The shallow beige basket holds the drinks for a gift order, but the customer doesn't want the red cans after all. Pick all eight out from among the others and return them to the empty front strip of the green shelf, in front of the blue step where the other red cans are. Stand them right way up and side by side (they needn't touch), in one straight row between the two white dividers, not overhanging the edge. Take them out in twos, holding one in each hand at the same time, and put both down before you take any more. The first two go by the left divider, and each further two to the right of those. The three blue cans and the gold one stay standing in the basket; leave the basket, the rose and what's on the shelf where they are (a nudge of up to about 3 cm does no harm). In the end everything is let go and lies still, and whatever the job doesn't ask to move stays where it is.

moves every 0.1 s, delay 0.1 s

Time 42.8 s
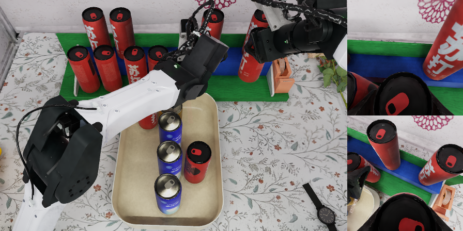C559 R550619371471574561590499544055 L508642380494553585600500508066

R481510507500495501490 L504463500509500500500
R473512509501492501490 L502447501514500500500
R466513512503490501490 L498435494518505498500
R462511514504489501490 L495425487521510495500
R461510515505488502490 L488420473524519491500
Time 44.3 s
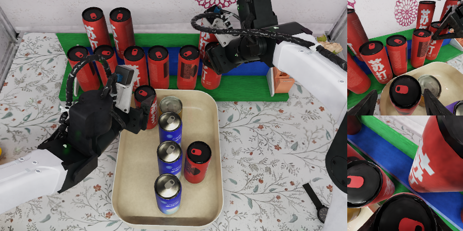C559 R527640380459575553578498563055 L480637347540534585590503457066

R496510497 L506484498506502494500
R496508497 L507482499506503494500
R495508497 L507483499506503494500
R495508497 L507483499506503494500
R495508497 L507483499506503494500
R496507498 L506485498505503494500
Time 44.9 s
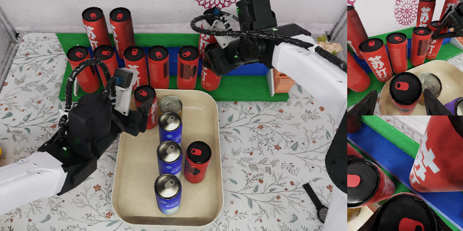C559 R527641379459575552578498563055 L480637347540533586590503457066

R497503499 L505488498504502495500
L504490498503502496500
L503492498502502497500
L502494498
L501496498
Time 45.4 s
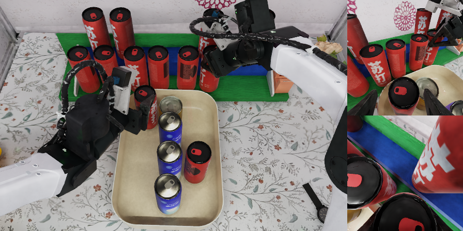C559 R526642379458575552577499564055 L481634347542528586590501456066

L501497499
hold
hold
hold
R501501500500500500514
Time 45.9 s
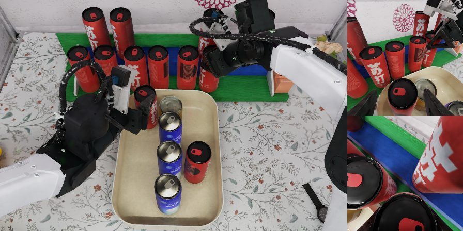C559 R526642379458575551577499564055 L481633347543527586589500455066

R501501500500500500512
R500501500500500500511
R503505496
R503506494496501499500
R504506495496501499500
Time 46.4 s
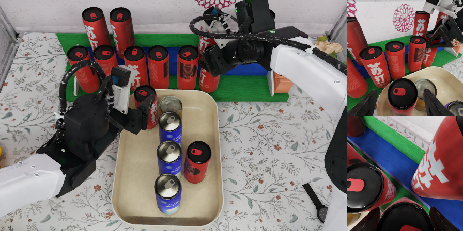C559 R525641380457572553576498565067 L481633347543527586589500455066

R504499493496501498500
R504491492495501498500
R504477491495501498500
R505463491495501498500
R503461481497500499500
R501467469497499499500
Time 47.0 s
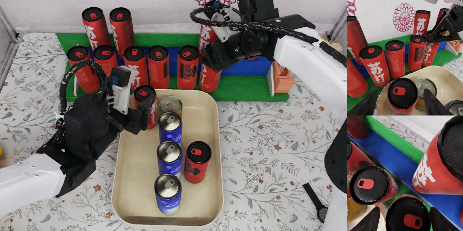C559 R525634379457574551576499565067 L481634347543527586589500455066

R497476452499499501500
R492474442504498503500
R489478433508498505500
R487479434511499507500
R488488434511500508500
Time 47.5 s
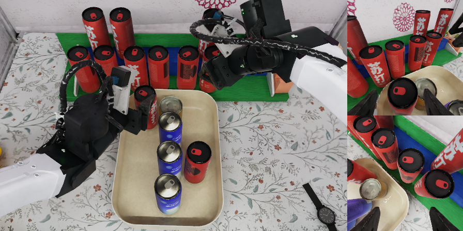C559 R523628356453574548572501569067 L481634347543527586589500455066

R489495435510501508500
R491502435509502507500
R492505436507503507500
R494505445506504506500
R497504455505505505500
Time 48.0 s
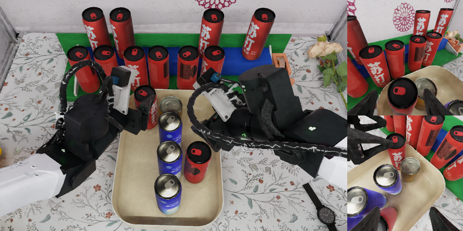C559 R517631323445567549567500574067 L481634347543527586589500455066

R499504469504503503500
R500506476503501502500
R502502489
R502499498502503501500
R502496504502504501500
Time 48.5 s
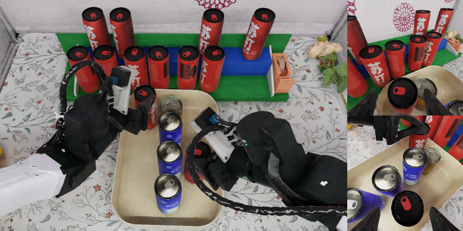C559 R515634309442565548564500577067 L481634347543527586589500455066

R502496505502504501500
R502496505502503501500
R502496504502503501500
R502496504502503501500
R501497503
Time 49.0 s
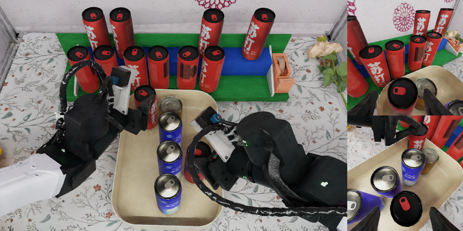C559 R515634309442565550565499576067 L481634347543527586589500455066

R501498501
hold
hold
hold
hold
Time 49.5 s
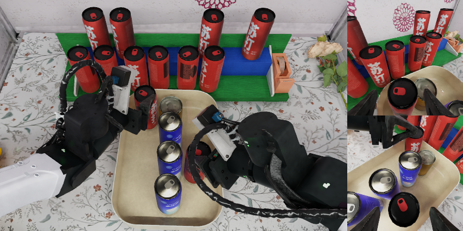C559 R516633310443563552567499574067 L481634347543527586589500455066

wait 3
R497505502500499501510 L502504504
R495509504500499501510 L505508509502500500500
R492517506501499502505 L508515513503500499500
R489522509502500503500 L509521515504500498500
R490526509502500503500 L508522512504500498500
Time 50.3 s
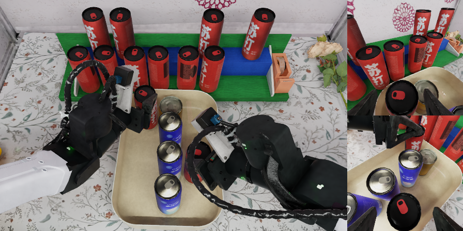C559 R515637311442563552567499574076 L482637349543527586589500455066

R489523508503500504500 L506518509505500497500
R494519504501500502500 L503519504502500499500
R498517501499499499500 L499524499498500501500
R499510501 L497522497497500502500
R499507501 L497519496497500502500
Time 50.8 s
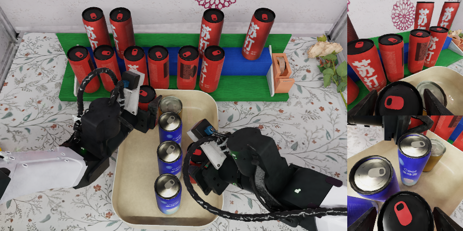C559 R514647311442563552566499575076 L484643353543524587589500455066

R499505501 L497517495497500502500
R500505501 L497517495497500502500
R500505501 L497517495497500502500
R500505500 L497517495497500502500
R500504500 L498515496498500502500
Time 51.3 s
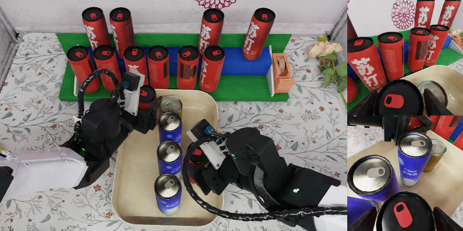C559 R514647311442563552566499575076 L484644352543525587589500455066

R500503500 L498509498
L499502499
hold
hold
hold
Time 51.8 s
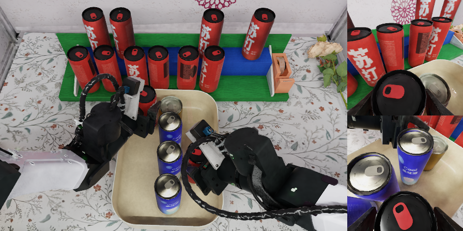C559 R514648311443564551566499575076 L484647351543527586589500455066

hold
hold
R500500500500500500460 L500500500500500500460
R500500500500500500460 L500500500500500500460
R500500500500500500460 L500499500500500500460
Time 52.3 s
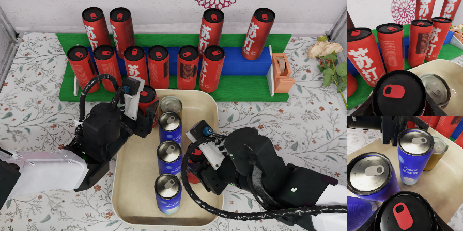C559 R514648311443564551566499575056 L484647351543527586589500455055

R500500499500500500460 L500500500500500500460
R500500499500500500460 L500500500500500500460
R500500500500500500460
R495478504504501504490 L502473503505500497490
R490456508507501509490 L504446506511501493490
R495444505505502506490 L502438504506501496490
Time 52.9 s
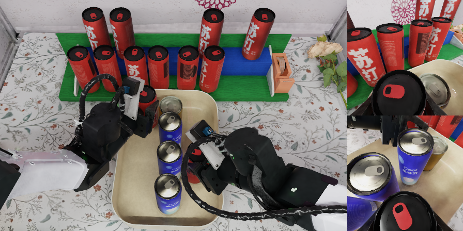C559 R514648311443564551566499575055 L483647351543527586589500455055

R500432501502503503490 L501430502503500498490
R503415500502505503490 L502414503503498498490
R507409498502506503490 L502406503503497498490
R519417498502506502490 L511403506504494497490
R530427498502506502490 L519405508505492496490
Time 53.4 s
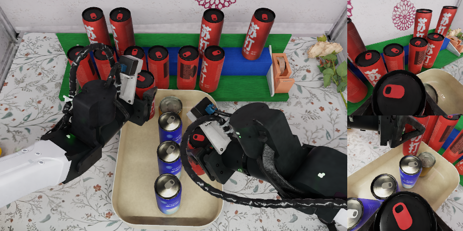C559 R514628311445566551568499574055 L484629351541532585590501456055

R543442499502505502490 L533408511506490494490
R550450502504504503490 L540411515507488492490
R553460503507501504490 L549422520507487492490
R551466503510498505490 L554431521507488492490
R547474503509499504490 L557442521506489492490
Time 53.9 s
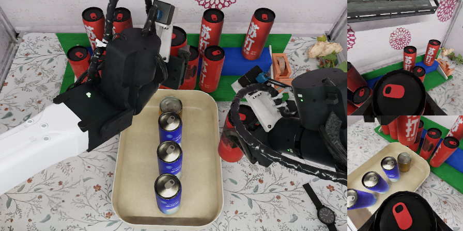C559 R533614314452567556576500565055 L503601355537527589592502461055

R543481503507501502490 L559447520506490491490
R537489505504501501490 L557456520506492491490
R535493508501502501490 L555463520505493491490
R519490505503499502490 L548477521505494491490
R503487502504496502490 L543487523504494491490
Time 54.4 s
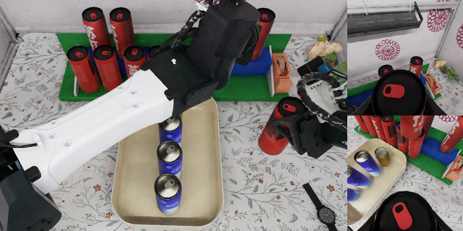C559 R555614318460568561583500555055 L533594363534525591593501464055

R492482499506493503490 L531501525504493491490
R490480498507494504490 L522507529505493490490
R492480500507495503490 L510514529506491488490
R493480501507496503490 L505514529508489486490
R494481501507497503490 L498511529510486483490
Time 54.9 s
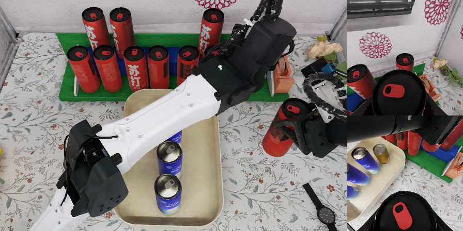C559 R556615318458568559582501557055 L548612372531528591595502467055

R496483501506498502490 L494509529511484482490
R498486501505499501490 L491507524511485483490
R499490502504500501490 L490508520509486485490
R500495502 L491503514508490487490
R500499502 L494497511507494489490
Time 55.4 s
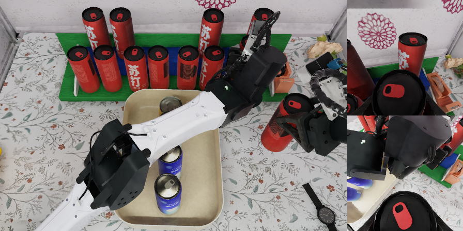C559 R555610318455564562581500559055 L549632378521525594598499478055

L495497508505496492490
L496499508503496495490
L495504507502496497490
L494510506500496499490
R500502500 L493502506501496498490
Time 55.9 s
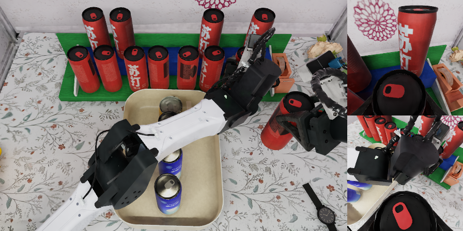C559 R555610318455564562580499559055 L549641379519528594598501480055

R500502500 L494501505501497498490
R501502500 L494501505501497498490
R501502500 L494501505501497498490
R501502500 L494501505500497499490
R501502500 L494501505500497499490
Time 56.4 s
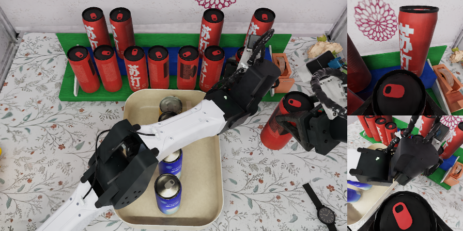C559 R554610318454563562580499560055 L549641379519527594598501480055

R501502500 L494501505500497499490
R501502500 L494501504
R501502500 L495500504
R501502500 L496500503
R501502500 L497500502
